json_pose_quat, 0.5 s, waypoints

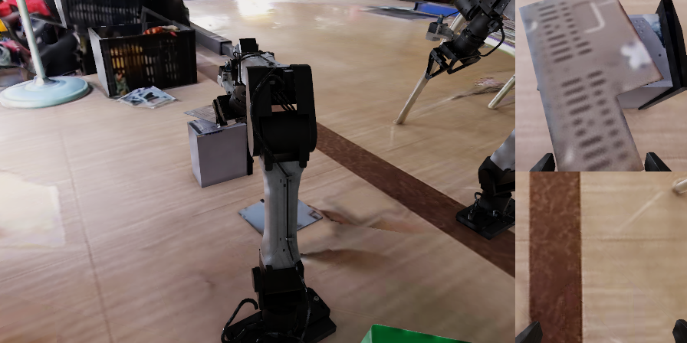R 276 -383 319, 49 -2 -87, -1 -100 1, 95. L 439 215 235, 67 -1 -74, -4 -100 -3, 65. Camera -335 581 611, 73 -43 -53, -50 -87 0
{"right": {"position": [0.276, -0.383, 0.319], "rotation": [0.006, 0.967, -0.005, 0.253], "gripper": 0.095}, "left": {"position": [0.439, 0.215, 0.235], "rotation": [0.006, -0.933, 0.025, -0.358], "gripper": 0.065}}

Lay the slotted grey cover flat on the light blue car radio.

{"left": {"position": [0.451, 0.212, 0.245], "rotation": [-0.009, -0.925, 0.027, -0.378], "gripper": 0.025}}
